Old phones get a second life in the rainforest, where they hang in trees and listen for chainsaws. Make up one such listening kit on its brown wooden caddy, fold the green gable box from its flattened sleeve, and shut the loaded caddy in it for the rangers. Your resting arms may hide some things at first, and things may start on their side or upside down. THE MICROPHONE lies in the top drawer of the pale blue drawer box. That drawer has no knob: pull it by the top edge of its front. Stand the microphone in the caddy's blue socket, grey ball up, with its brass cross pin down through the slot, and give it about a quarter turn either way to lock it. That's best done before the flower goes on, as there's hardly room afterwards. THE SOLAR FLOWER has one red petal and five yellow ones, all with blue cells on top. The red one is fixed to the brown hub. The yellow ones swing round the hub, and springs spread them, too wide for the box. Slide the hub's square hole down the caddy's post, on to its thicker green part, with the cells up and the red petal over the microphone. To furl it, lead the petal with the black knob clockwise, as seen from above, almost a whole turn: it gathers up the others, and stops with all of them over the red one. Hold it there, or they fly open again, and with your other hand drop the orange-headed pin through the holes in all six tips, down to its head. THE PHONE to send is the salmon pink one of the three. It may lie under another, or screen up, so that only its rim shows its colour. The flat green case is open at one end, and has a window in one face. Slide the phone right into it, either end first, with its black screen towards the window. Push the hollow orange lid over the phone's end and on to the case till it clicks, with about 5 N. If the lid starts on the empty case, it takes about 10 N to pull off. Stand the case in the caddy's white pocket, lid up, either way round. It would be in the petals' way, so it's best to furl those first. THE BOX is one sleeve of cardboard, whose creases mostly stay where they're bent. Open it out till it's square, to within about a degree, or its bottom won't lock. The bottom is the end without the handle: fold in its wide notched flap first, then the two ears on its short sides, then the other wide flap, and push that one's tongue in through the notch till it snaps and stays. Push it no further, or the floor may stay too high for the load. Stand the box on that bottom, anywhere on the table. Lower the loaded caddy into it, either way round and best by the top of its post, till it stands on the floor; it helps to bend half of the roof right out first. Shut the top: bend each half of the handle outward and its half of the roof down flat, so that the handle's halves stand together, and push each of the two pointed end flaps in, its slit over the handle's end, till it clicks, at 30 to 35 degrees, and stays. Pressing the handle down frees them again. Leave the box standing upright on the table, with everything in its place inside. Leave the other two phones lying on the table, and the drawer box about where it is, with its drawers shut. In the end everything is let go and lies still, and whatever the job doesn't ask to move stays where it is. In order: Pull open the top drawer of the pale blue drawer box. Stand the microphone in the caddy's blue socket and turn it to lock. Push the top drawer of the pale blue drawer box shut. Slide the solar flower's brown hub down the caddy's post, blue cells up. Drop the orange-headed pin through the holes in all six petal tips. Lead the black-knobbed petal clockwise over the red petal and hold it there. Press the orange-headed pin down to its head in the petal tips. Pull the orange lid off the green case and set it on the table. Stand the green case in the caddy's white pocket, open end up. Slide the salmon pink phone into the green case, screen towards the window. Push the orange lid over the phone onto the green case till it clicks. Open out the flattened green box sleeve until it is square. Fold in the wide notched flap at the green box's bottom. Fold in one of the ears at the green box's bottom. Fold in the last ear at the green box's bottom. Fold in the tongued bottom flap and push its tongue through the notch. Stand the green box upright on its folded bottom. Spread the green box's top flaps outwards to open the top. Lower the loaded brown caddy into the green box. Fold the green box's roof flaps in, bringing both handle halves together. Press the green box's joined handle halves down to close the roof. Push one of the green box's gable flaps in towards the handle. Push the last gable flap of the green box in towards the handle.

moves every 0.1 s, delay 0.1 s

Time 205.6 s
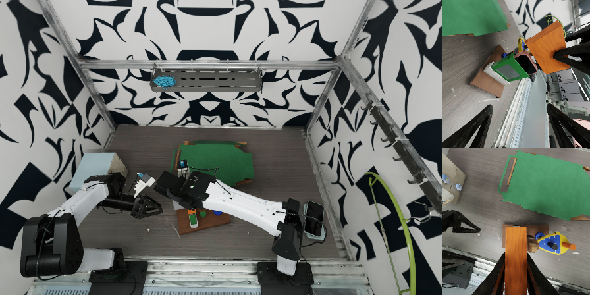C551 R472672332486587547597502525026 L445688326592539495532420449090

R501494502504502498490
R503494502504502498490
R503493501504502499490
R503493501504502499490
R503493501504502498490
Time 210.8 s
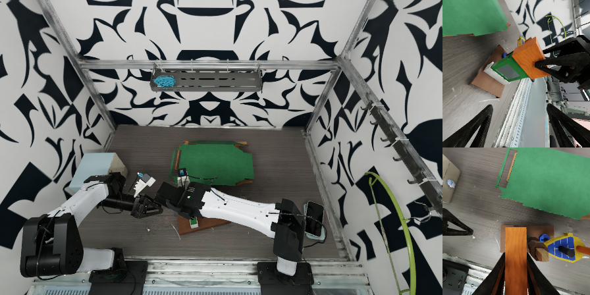C551 R471682332487586550597501525026 L445688326592540495532420449090

R502511502
R502509502
R502509502
R502509502
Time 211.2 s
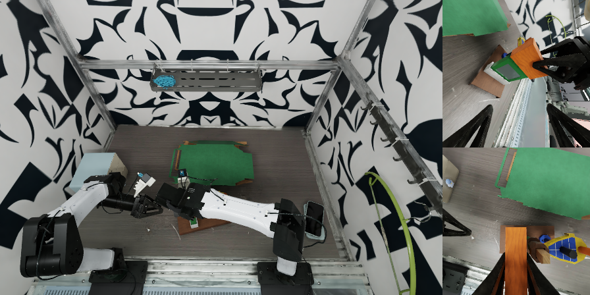C551 R471684332487585550597500525026 L445688326592540495532420449090

R502508501
R502505501
R502504501
R502504500
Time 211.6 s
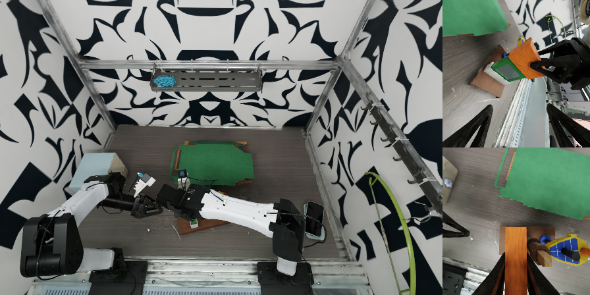C551 R471685332487585551597500524026 L445688326592540495532420449090

R502503500
R502503500
R502502500
R501502500
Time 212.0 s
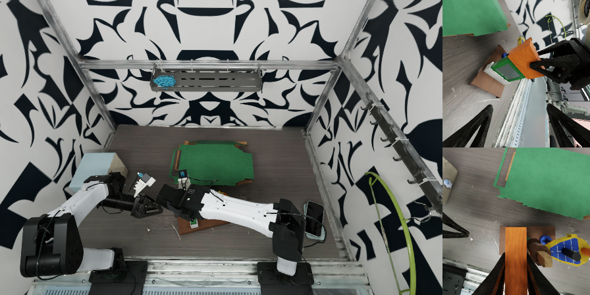C551 R471685332487585551597500524026 L445688326592540495532420449090

R501502500
R501502500
R501502500
hold
R501498500
R501497500
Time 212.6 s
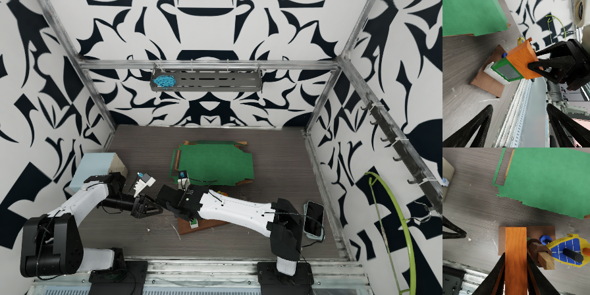C551 R471686332488585551597499523026 L445688326592540495532420449090

R501497500
R501500500
R501503500
R501506500
R500506500
R499507501
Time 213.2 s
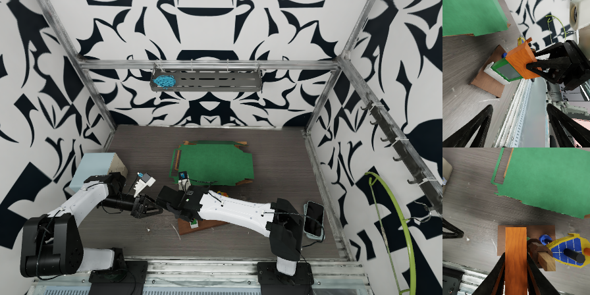C551 R471687332489585551597499523026 L445688326592540495532420449090

R501510501
R501510501
R500510501
R499510500
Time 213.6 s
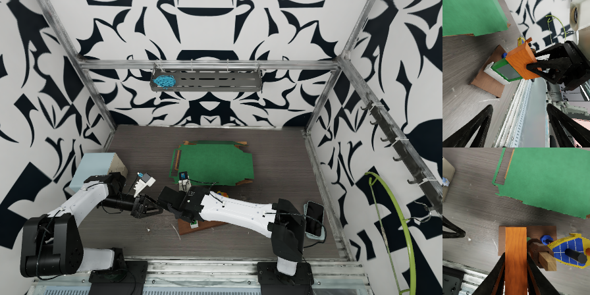C551 R471687332487585551597500523026 L445688326592540495532420449090

R499510501
R500510501
R500510501
R500510501
R500510501
R500510501
R500510501
R500510501
R500510501
R500510500
R500506500 L503507513497494497460
R500501501 L506514526494488494460
R500500501 L507515526494487493463
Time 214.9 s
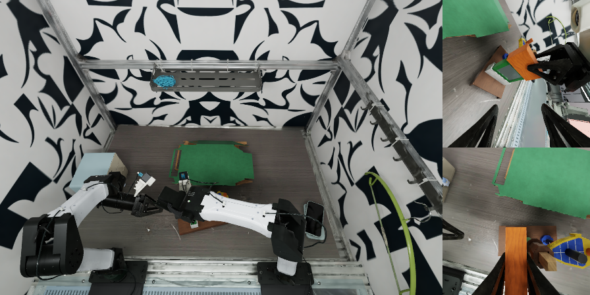C551 R471687332487585551597500523026 L445688327592540498533420450062

R500500501499500498514 L506517531491485490485
R499500501500499499511 L504517537490482487492
R499500501500500499510 L501518542489480485500
R497496502 L499518542488479484500
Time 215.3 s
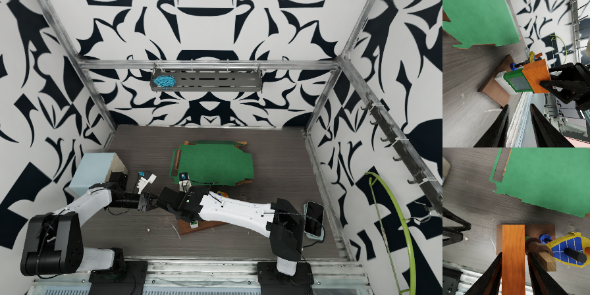C551 R472689332490586550597498523037 L447695335593534509535414464036

R498482496 L497512545489479484500
R500469489 L495507546491478484500
R508459496498500504490 L494502547492478483500
R516457503496500506490 L494500547492478483500
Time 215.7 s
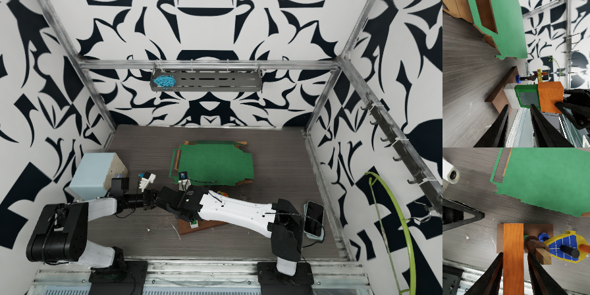C551 R472685331490586550597498524035 L447703345594526523530406485036

R519464506496500506494 L494496541495481486500
R522470516494499509500 L494495540497481487500
R522476522492498511500 L495493538499482487500
R523481528491497512500 L495492536501483488500
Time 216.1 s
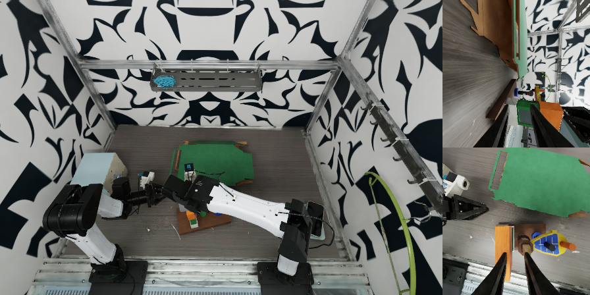C551 R478677334488587547598502521027 L446707355591519536520402501036

R514486519493496510500 L497489526503487491500
R510491516493494511500 L498486517506491494500
R510495518492493513500 L498484511507495497500
R514496525491493515500 L498489507506496498500
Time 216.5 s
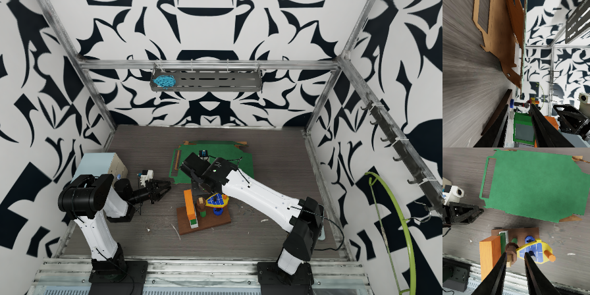C551 R486676344484590540598509518027 L445707361588513545511401506036

R511492520494494513500 L499494505504497499500
R507492518495493515500 L499495504504498499500
R506495517495492516500 L499497502503499500500
R512498524494493517500 L500498501
